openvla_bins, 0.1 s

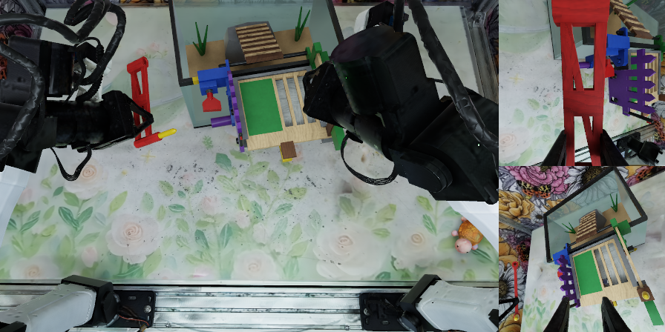R 98 -115 550, -29 -44 85, 88 23 41, 31. L -178 -71 639, 46 -11 88, 85 -23 -47, 31. Camera 844, -2 -34 -94

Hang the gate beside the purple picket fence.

125 125 125 128 124 132 83 137 127 121 128 135 131 0
